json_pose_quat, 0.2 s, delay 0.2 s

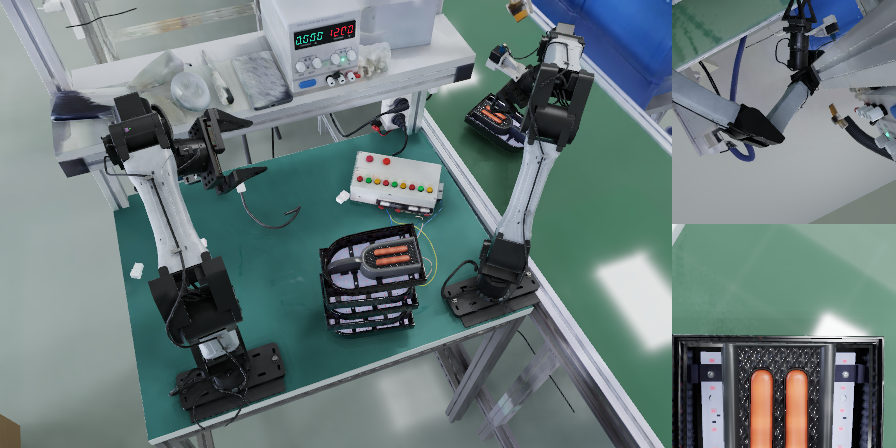R 425 -525 104, 48 22 -85, 48 -88 5, 76. L 224 137 364, 17 -93 -31, 88 1 47, 79. Camera -425 224 1031, 55 -20 -81, -34 -94 0
{"right": {"position": [0.425, -0.525, 0.104], "rotation": [0.047, -0.930, -0.244, -0.272], "gripper": 0.076}, "left": {"position": [0.224, 0.137, 0.364], "rotation": [0.534, 0.660, 0.468, -0.246], "gripper": 0.079}}

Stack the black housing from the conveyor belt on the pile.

{"right": {"position": [0.422, -0.524, 0.093], "rotation": [0.076, -0.934, -0.224, -0.269]}, "left": {"position": [0.225, 0.137, 0.364]}}
